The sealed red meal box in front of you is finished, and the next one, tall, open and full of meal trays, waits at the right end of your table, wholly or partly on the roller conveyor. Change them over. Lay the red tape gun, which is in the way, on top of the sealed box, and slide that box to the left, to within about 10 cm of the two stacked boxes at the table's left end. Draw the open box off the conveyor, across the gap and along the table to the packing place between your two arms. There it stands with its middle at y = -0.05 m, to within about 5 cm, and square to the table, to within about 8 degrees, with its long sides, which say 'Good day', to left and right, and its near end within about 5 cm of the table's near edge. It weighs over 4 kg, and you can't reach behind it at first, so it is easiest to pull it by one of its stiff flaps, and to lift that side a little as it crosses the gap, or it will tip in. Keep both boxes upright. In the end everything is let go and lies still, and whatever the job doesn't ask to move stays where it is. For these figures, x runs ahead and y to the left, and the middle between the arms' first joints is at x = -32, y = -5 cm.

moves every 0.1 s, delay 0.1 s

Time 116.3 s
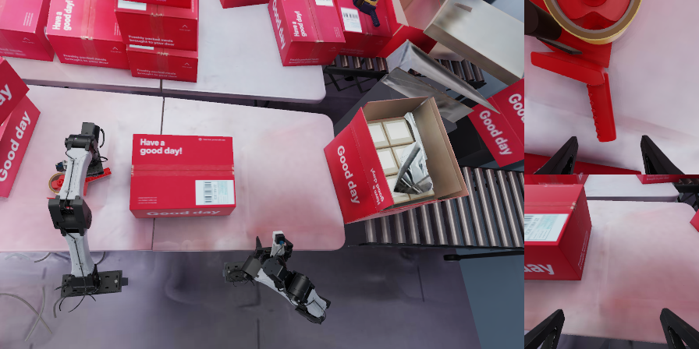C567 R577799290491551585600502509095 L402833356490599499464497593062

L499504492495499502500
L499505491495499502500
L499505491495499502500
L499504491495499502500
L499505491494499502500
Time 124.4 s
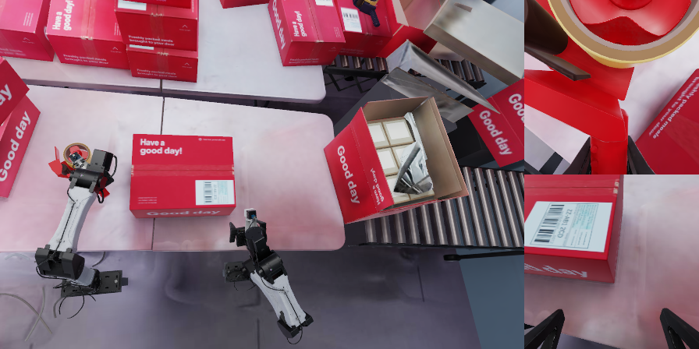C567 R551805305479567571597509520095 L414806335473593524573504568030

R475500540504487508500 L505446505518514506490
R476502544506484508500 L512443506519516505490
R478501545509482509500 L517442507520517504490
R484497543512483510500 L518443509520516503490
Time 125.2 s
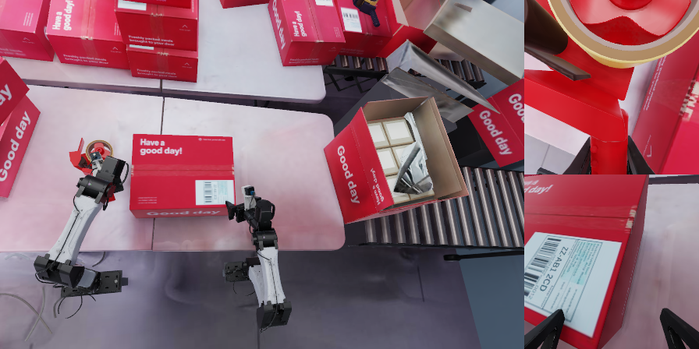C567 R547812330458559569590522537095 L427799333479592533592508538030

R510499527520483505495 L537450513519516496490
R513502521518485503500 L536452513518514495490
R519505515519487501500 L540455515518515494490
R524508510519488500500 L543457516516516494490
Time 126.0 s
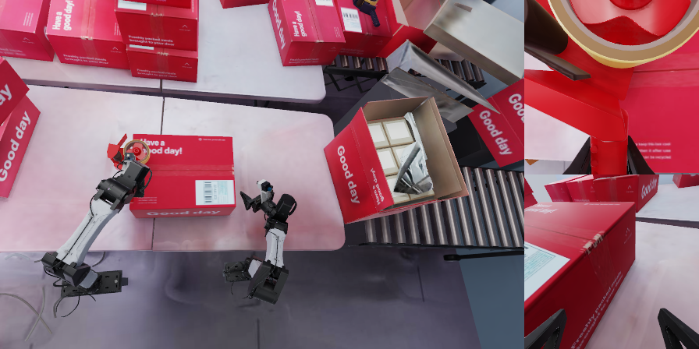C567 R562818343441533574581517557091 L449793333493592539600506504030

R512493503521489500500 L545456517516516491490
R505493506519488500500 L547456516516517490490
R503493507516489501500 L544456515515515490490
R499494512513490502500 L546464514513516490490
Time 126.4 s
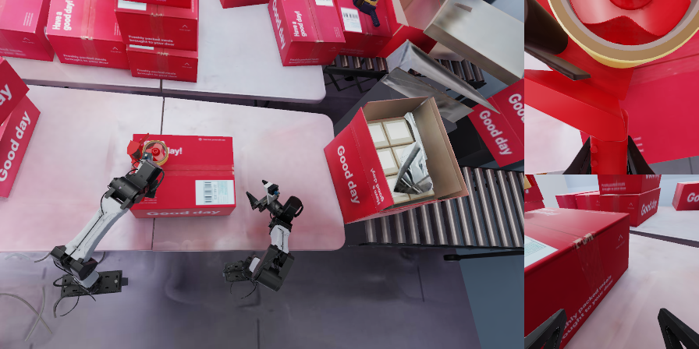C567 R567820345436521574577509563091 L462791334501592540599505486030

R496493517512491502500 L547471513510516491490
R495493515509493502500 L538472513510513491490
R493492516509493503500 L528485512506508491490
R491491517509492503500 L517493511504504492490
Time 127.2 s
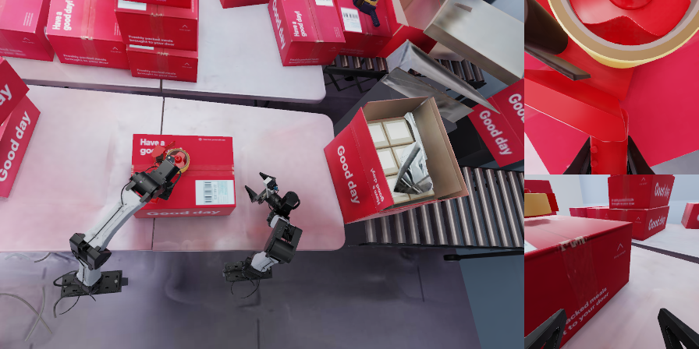C567 R565824354429508570570506571091 L474801334505596527594504467030

R489497509506493503500 L510490514506499492490
R489496507507493502500 L510489515505499492490
R488499506506493503500 L510492515505499493490
R490501503504494503500 L510493515504499493490
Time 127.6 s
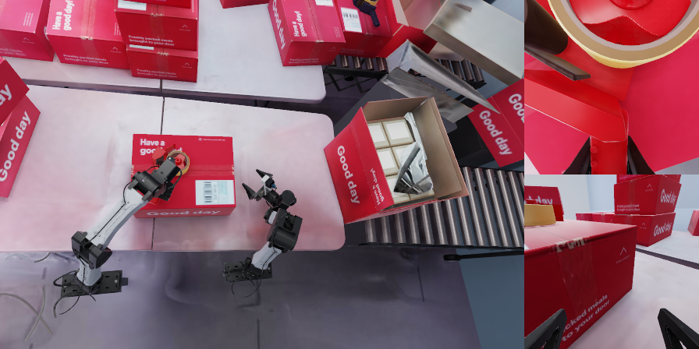C567 R562825357425503566566505575091 L474803334505597525594504467030

R493497501503496502500 L510495515504499493490
R496494501503497500500 L509498515503499494490
R497494501502497500500 L509501515502499494490
R497496501 L509504514501499495490
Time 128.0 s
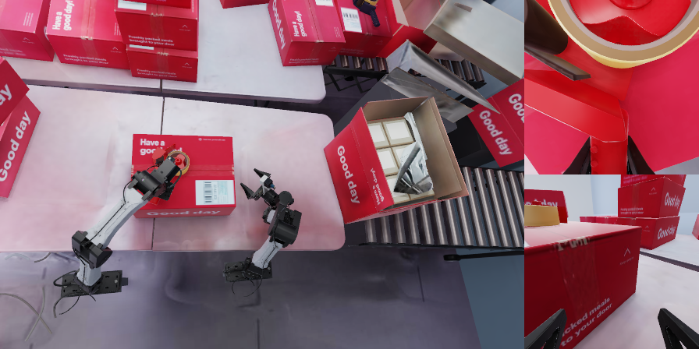C567 R561826358424500565565504576091 L474803334505597524594503467030

R497497500 L509506514500499495490
R497498500 L509506514501499495490
R497498500 L509505514501499495490
R497498500 L509505515501499495533
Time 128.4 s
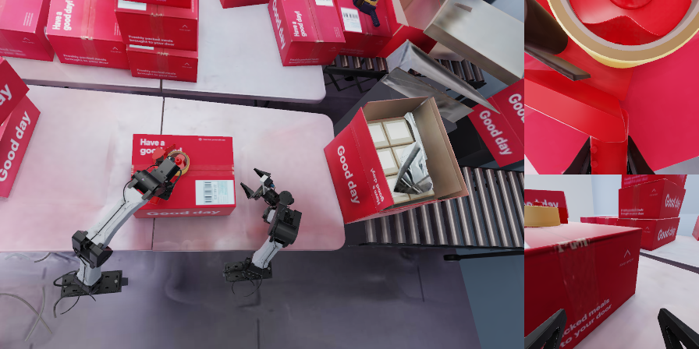C567 R561825358424500564564503576091 L474803334505597523594503467030

R497498500 L509505514502499496533
R497498500 L509504514502499495526
R498499500 L507495509503499495500
L505490506503500494500
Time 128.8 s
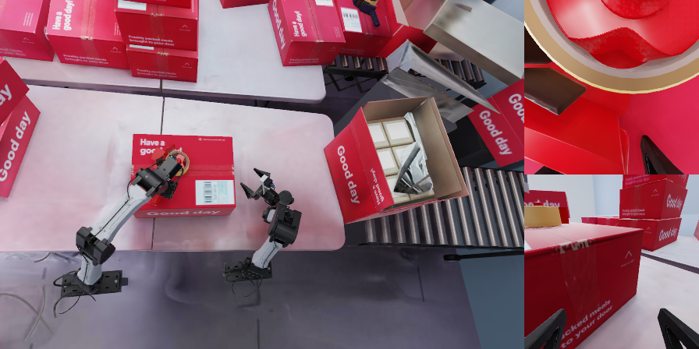C567 R560825358423500563563503577091 L475807336504597522595503468061

L504490505503500495500
L504491505503499495500
L504491505503499495500
L504491505502499495500
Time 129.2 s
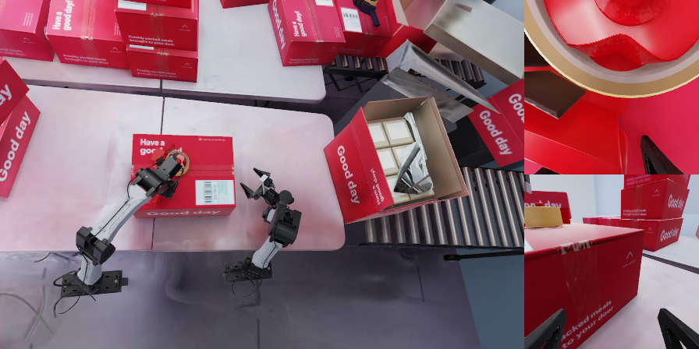C567 R560825358422500563563503578091 L476807336505597522594503467061

L504491504502499495500
L504491504502499495500
L504491504502499495500
L504491504502499495500
L504491504502499495500
L503491504502499495500
L502491504502499496500
L502492502502500497500
L502492502502500498500
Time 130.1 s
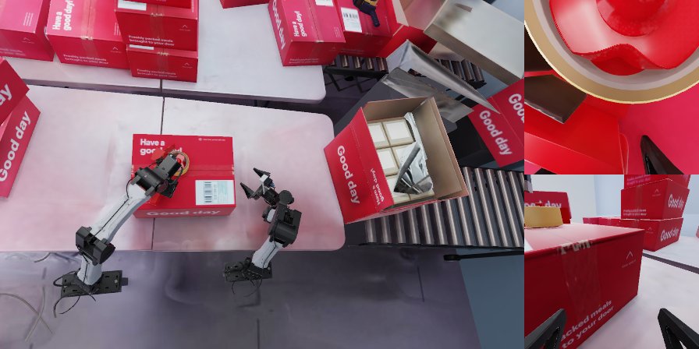C567 R560825358422500563563504578091 L476807337507597523595501468061

L502493501
L502493501
L501494500
L501494501
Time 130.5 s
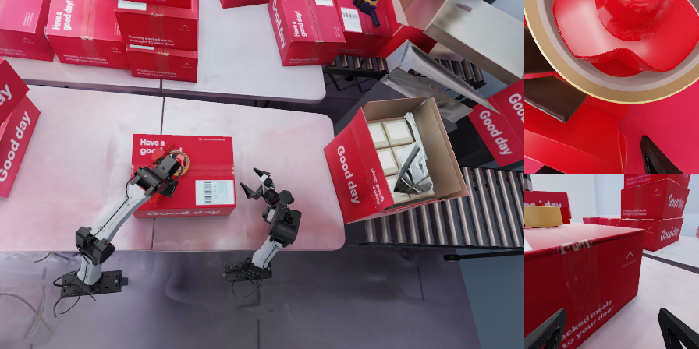C567 R560825358422500563563504578091 L476806338507597523595501468061

L501494500
L501494500
L501495500
L501495500
L501495500
L501495500
L501495500
L501495500
L501495500
L500480497505500497500
L498466494508500496500
L497456491510500496500
R492500500500498500500 L489448490511499495500
R484500500500496500500 L481448489510498495500
R480500500500495500500 L477456488508498497500
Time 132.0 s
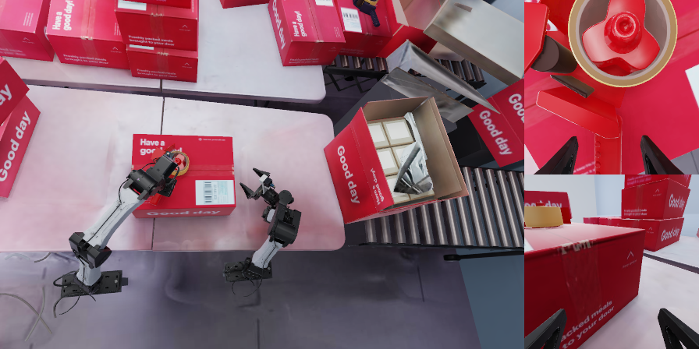C567 R559825358421500562562504579091 L475796337512594531595498468061

R482500501500496500500 L468466492506497498500
R486500502500497500500 L459474496504497499500
R488500502500497500500 L453479498502497500500
R490500502 L453485495501498500500
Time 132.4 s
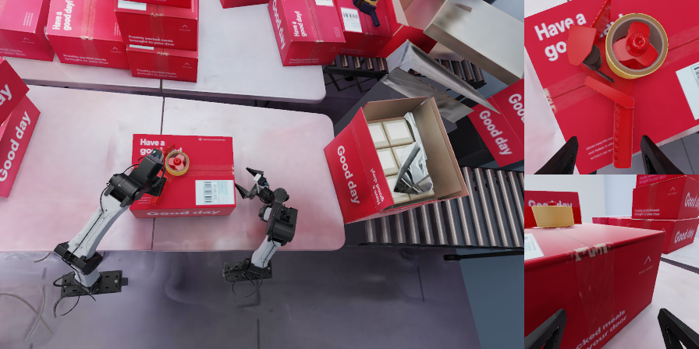C567 R553825357418500557557503582091 L468785335515591538596497471061

R491500501500498500500 L455490491500499500500
R490500501499497500500 L456492489499500499500
R487500501499496500500 L457491487500500499500
R484500501499496500500 L458491486500500499500
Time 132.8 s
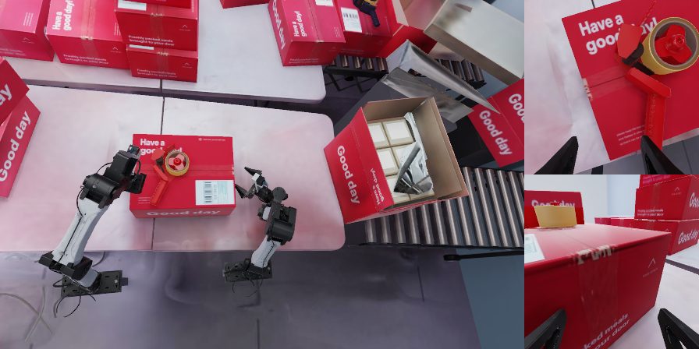C567 R551825358416499555555503584090 L450780335513590542597496478061

R482500501500495500500 L460493483500500499500
R479500500500494500500 L461494481501500498500
R476500500500493500500 L461495478501500498500
R472501499500493500500 L462494477502500498500
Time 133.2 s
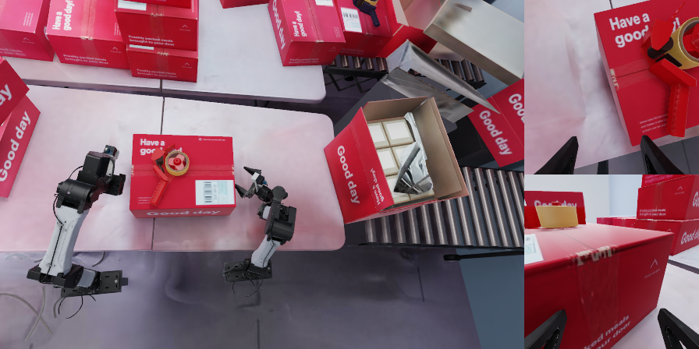C567 R550825358415499553553503585090 L435777332512589544598495483061

R469501499500492500500 L465494476503500498500
R466500499500492500500 L466496474503501498500
R464501498499491500500 L468497473503501498500
R463500497499491500500 L470497471504500499500
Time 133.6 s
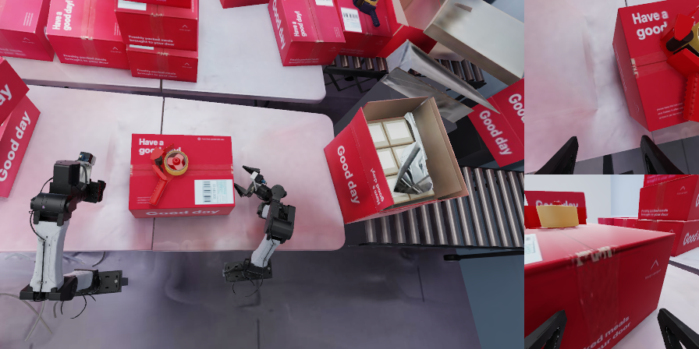C567 R549825359415499552552503585090 L421774324511587548599494488061

R462500495499489500500 L473499468504500499500
R461500494500489500500 L474500466504500499500
R459500492500487500500 L477501465505500499500
R457500491500486500500 L480502463506500500500
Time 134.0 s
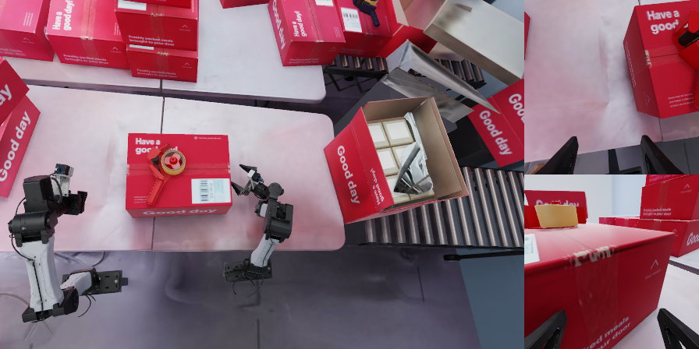C567 R545825360414500551551503586090 L410773314508584553600494494061

R455500490500486500500 L483504462507501500500
R453500489500485500500 L487505461508500502500
R452499488500484500500 L490507461509500503500
R454499487500484500500 L495508466508501503500
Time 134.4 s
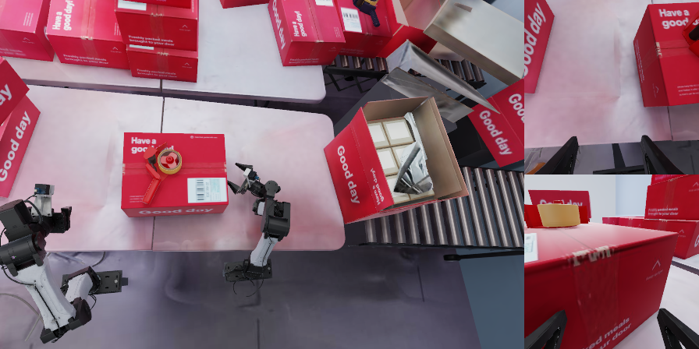C567 R541825361412500548548503587089 L401773301501580560600497502061

R452499486500483500500 L501505480506503502500
R450499485500482500500 L507504494503506500500
R447499484500481500500 L509504501501507499500
R445499484500481500500 L506506502500505498500
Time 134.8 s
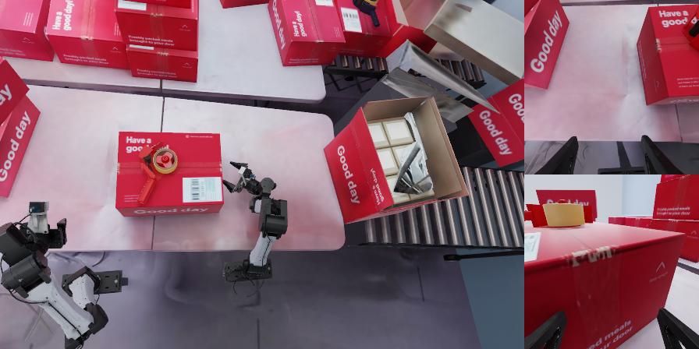C567 R535826362410500543543503590089 L400773293496575566600501505061

R445498483500480500500 L505505502499504498500
R446498483500481500500 L504505502499503498500
R446497482500481500500 L504505502499503497500
R447497482500481500500 L504505502500503498500
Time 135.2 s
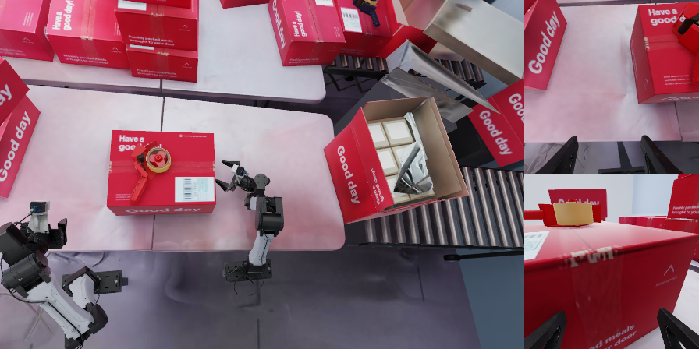C567 R527826362406500535535504593089 L400773293496575566600502504061

R447497483500482500500 L504504501500503498500
R447497483501482500500 L505504501500503498500
R448497483501484500500 L505504501500503498500
R448496484501485500500 L505504501500502498500
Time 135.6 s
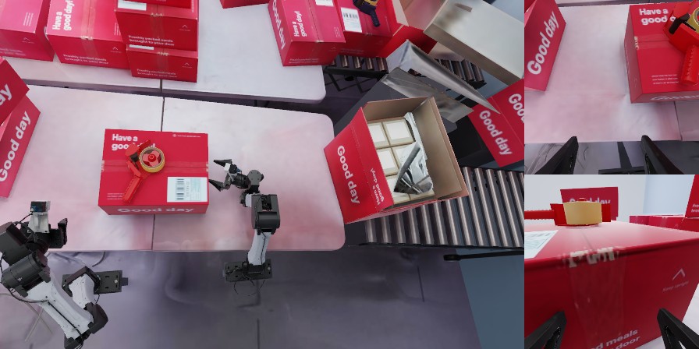C567 R519826362404500527527504596089 L400773293497575566600501503061

R449496485501486500500 L505504501500502498500
R449496486501487500500 L504504501500502498500
R449496487501489500500 L504504501500502498500
R449496487501491500500 L504504501500502498500
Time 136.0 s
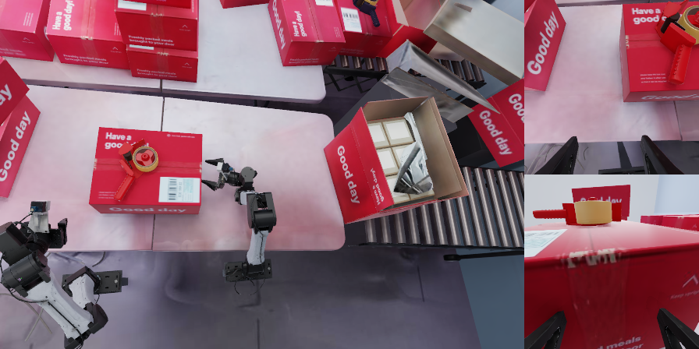C567 R511827360402500518518504598089 L400773293497575566600501503061

R450495489501493500500 L504504501500502498500
R450495490501494500500 L504504501500502498500
R450495492501496501500 L504504501500502498500
R450494494501497501500 L504504501500502498500
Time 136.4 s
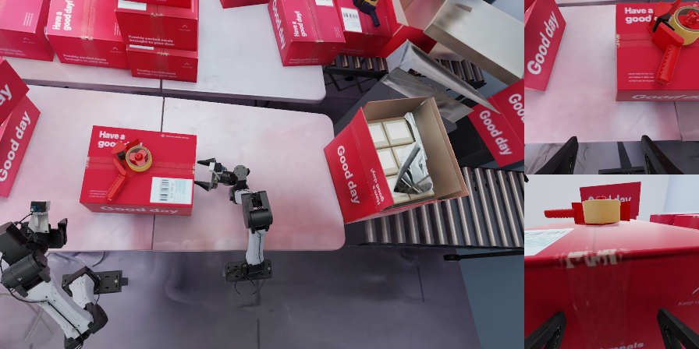C567 R503827359401500512512505599089 L400773293497575566600501503061

R451494496 L504504501500502498500
R451494497 L504504501500502498500
R452493499 L504504501
R452493500502503500500 L503502501
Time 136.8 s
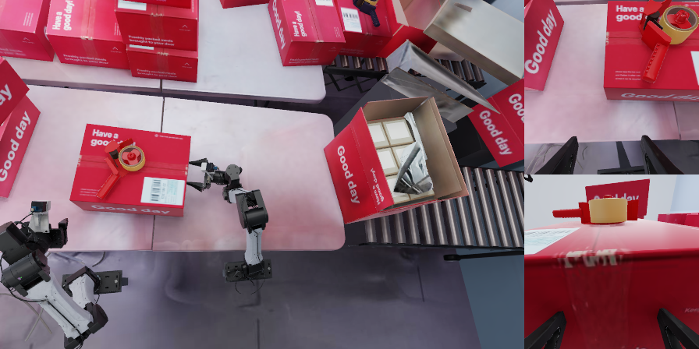C567 R495827357400500508508506600089 L401774293498576565600500502061

R453493502503504500500
R452492502503503501500 L501498501
R452492502503503501500 L501498501
R451492501502503501500
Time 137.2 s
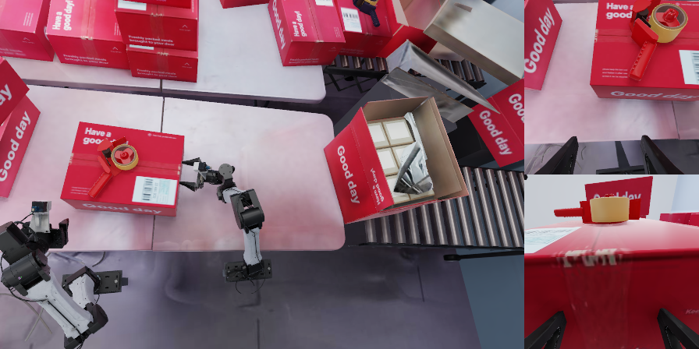C567 R488828357400501508508506600089 L401775293499576565600499502061

R451492500502503501500
R451492499502503501500
R451491499502503501500
R451491498502503501500
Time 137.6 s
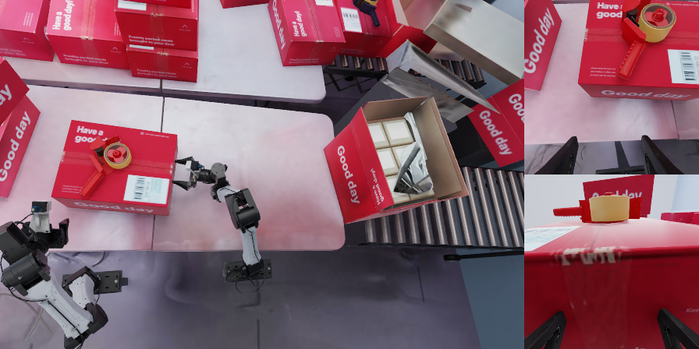C567 R481828358400501508508506599089 L401775293499576565600499502061

R451491498502502501500
R451491497502502501500
R450491496502502501500
R450491495502502501500
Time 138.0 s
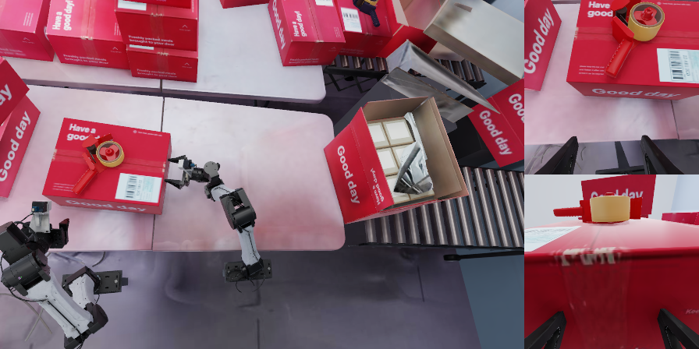C567 R473828359400501509509506599089 L401775293500576565600499502061

R449492495502502501500
R449492494
R449492493
R449493492
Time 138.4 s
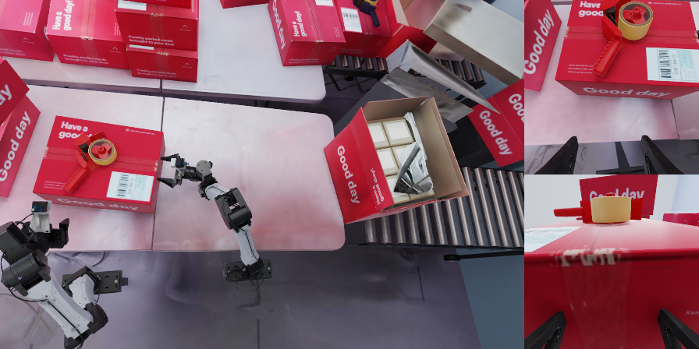C567 R466828360400501509509505599089 L401774293499575566600499501061

R449493491
R449493491
R449493490
R449493489
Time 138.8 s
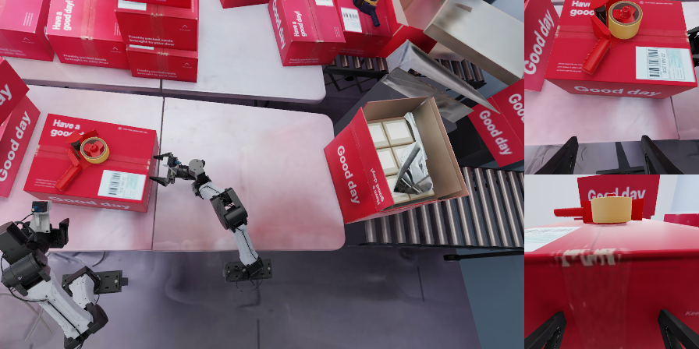C567 R459828360400501509509505599089 L401774293499575566600500501061

R448494488
R448494488
R448494487
R448494486
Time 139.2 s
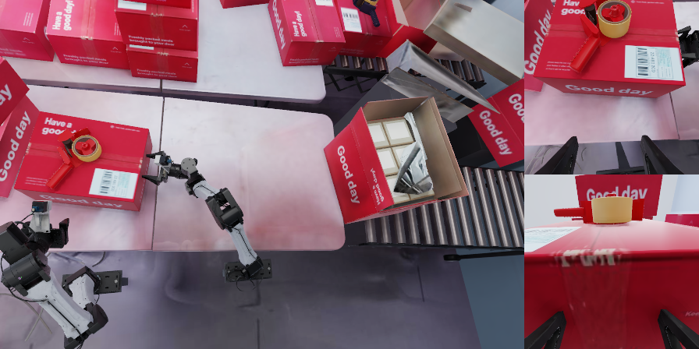C567 R451828361400501509509505599089 L401774293499575566600500501061

R450494485
R452494484
R456495483
R461495483
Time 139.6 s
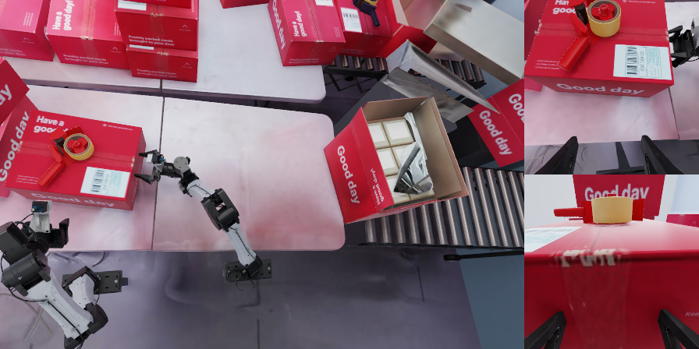C567 R444828362400501510510504599089 L401774293499575566600500501061

R463495482
R464495482
R463494482
R461494482
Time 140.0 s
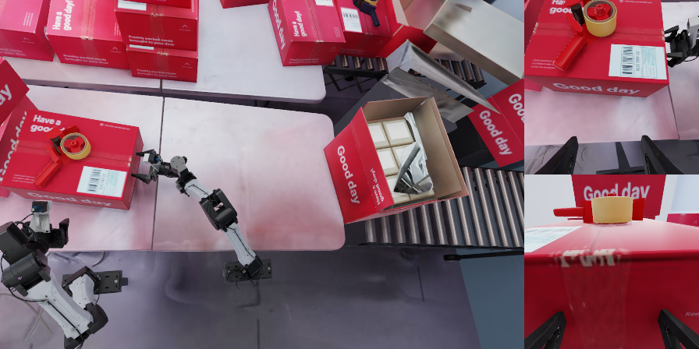C567 R441828362400501510510505599089 L401774293499575566600500501061

R461495481
R463495481
R467495480
R469495480
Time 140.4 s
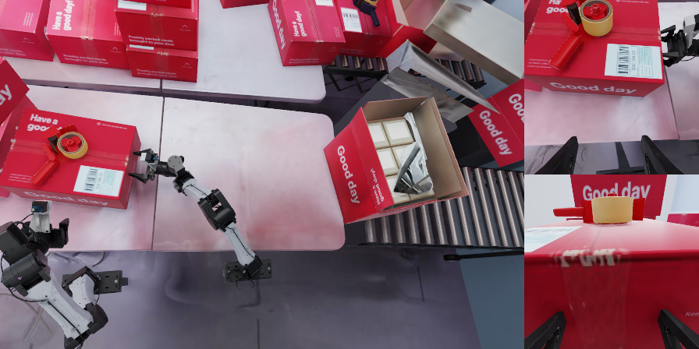C567 R439828363401501510510505599089 L401774293499575566600500501061

R470495480
R470495480
R470495480
R471495479
R470495479
R470494479
R465495480
R461495480
R458495480
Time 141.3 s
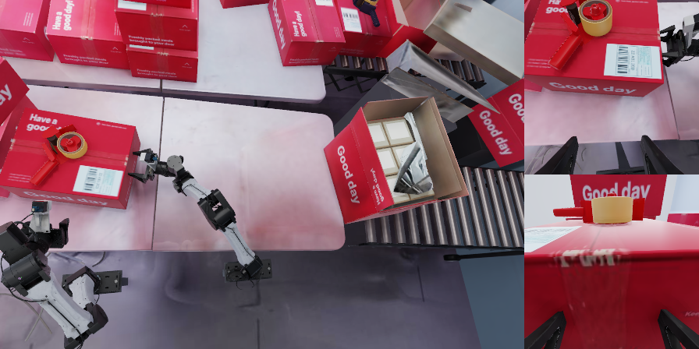C567 R438828363401501510510505599089 L401774293499575566600500501061

R461495479
R463496478
R463496478
R462495478
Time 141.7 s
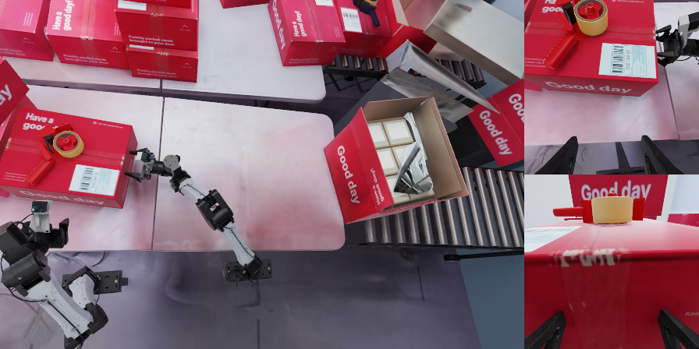C567 R435828363401501510510505599089 L401774293499575566600500501061

R461495478
R462495477
R465495477
R468495476
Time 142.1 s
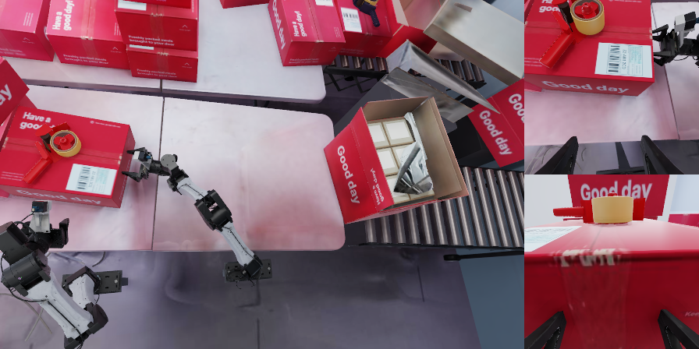C567 R432828364401501511511504599089 L401774293499575566600500501061

R469495476
R470495476
R470495476
R470495476
R470495476
R470495476
R470495476
R470495476
R484493472501502500500
R498490468501504500500
R499490468501504500500
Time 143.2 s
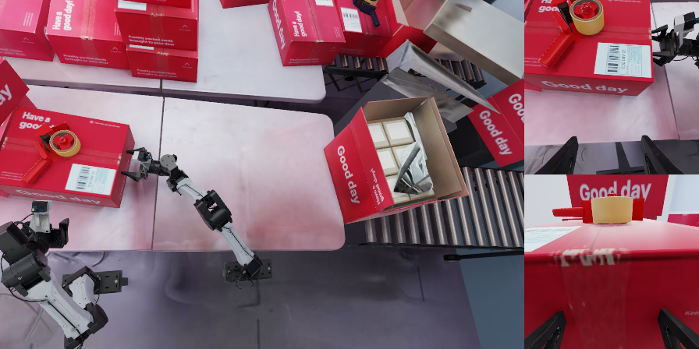C567 R433829363401501513513505599089 L401774293499575566600500501061

R509484468502502500492
R523472480505504503492
R531466487505506503500
R543447501508510505500
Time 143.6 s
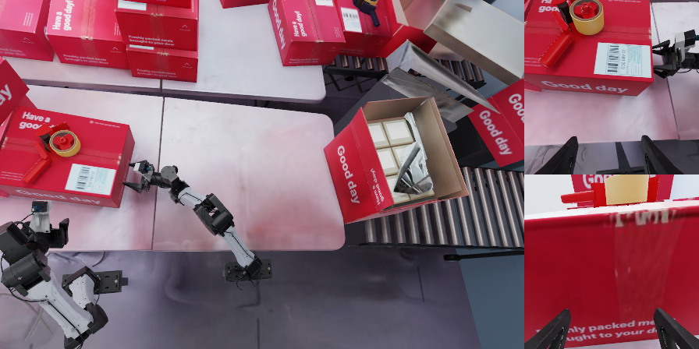C567 R436834352401508514514510599082 L401774293499575566600500501061

R552434512509514506500
R543442516509513506493
R543438524509515506493
R543441525507516504500
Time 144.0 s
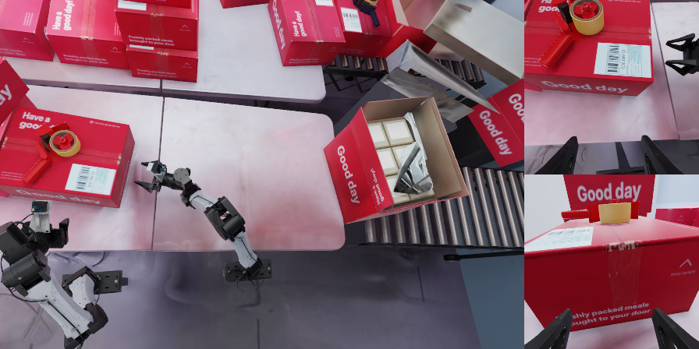C567 R448824352403506522522508597079 L401774293499575566600500501061

R552443523504518501500
R559438524504519501500
R564438522504521501494
R566445518502521500494
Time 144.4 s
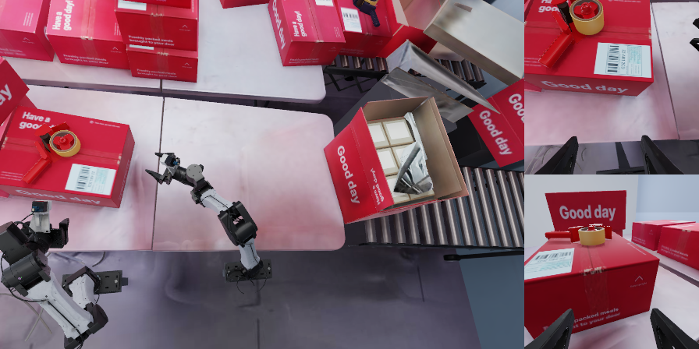C567 R463806360407501538538505592075 L401774293499575566600500501061

R567454512501521499494
R568459508500521499500
R562466504500519499495
R556472501500517499500
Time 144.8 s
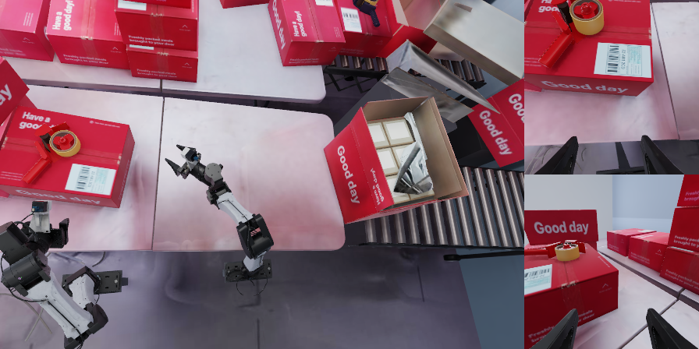C567 R482790365417500555555503583067 L401774293499575566600500501061

R550477498499516498500
R538487498499512498500
R539487496499512498500
R542487494500513499500
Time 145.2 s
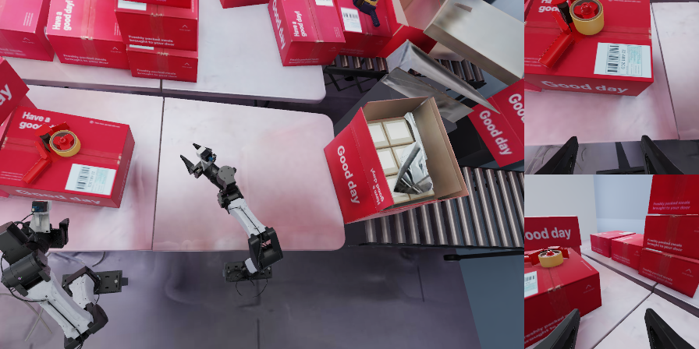C567 R495783365424500565565504576065 L401774293499575566600500501061

R548484491500515499500
R540482492501513499500
R540482490502513499492
R542487489501513499492
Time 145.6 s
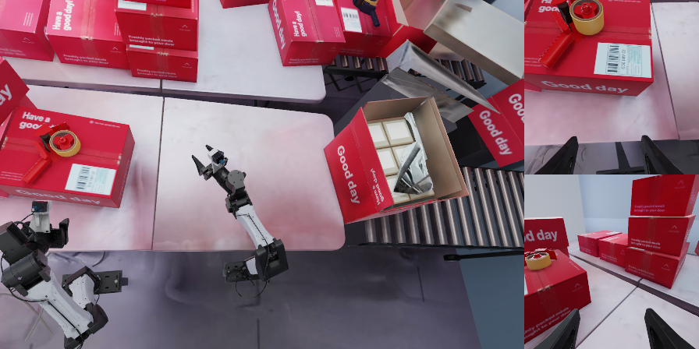C567 R506779364432501573573504568063 L401774293499575566600500501061

R549492486500515499500
R540491489500513499500
R539492486501513499500
R540496483501514499500
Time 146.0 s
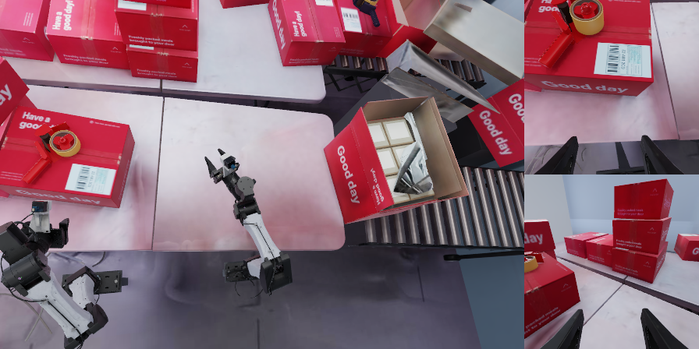C567 R518775361440500580580503560057 L401774293499575566600500501061

R548501479500516499500
R539498483500514499500
R540494485501514499492
R542497486500514499492
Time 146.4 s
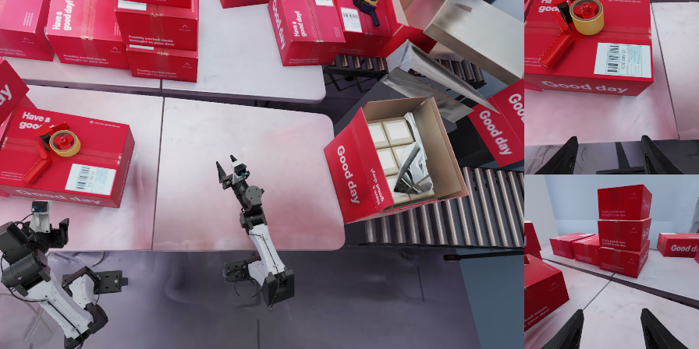C567 R529774356450500587587503550056 L401774293499575566600500501061

R549501484499516499500
R539500486500513499500
R538498487500513499495
R541499488499513499495
